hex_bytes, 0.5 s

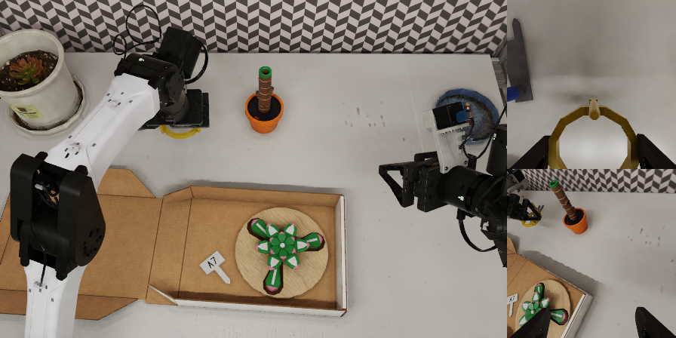R 236 652 343, -49 59 64, 87 29 40, 74. L -146 775 514, -1 94 34, 100 0 2, 76. Camera 851, 0 89 46, 100 0 0

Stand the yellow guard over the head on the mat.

79F5A483DA509AEA431FB71492A5D65446796795BF
